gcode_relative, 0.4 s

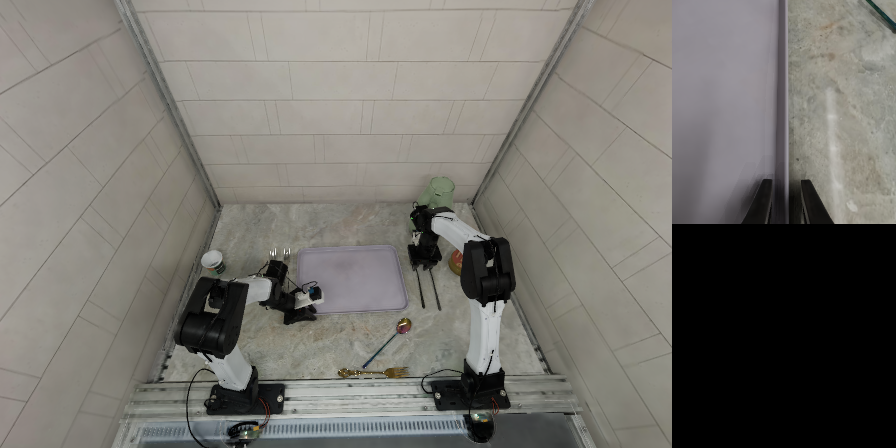R 385 -242 43, -11 -1 -99, 0 100 -1, 34. L 231 135 18, -6 -71 -70, -99 -3 11, 19. Camera -124 73 891, 65 -2 -76, -2 -100 1

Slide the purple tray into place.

T1 G91 G1 X-59.7 Y20.8 Z16.7 A-0.1 B-7.4 C-17.0 S34.7
T2 G91 G1 X-2.1 Y-7.4 Z45.1 A1.6 B0.7 C0.7 S20.2
